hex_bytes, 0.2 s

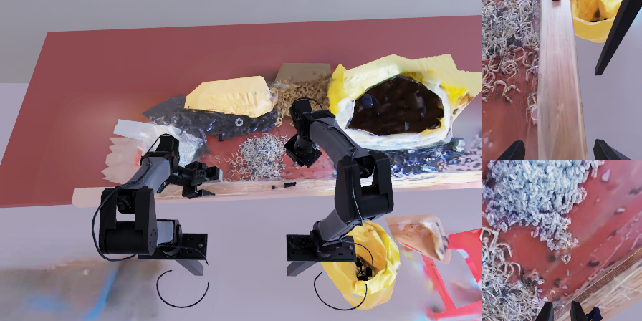R 187 871 443, 1 100 5, 70 3 -71, 16. L -98 886 363, 70 71 5, -1 9 -100, 58. Camera 939, 0 89 46, 100 0 0

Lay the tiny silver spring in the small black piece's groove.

7F67FD8207F87FE81BD657F580180F8008377C55DD
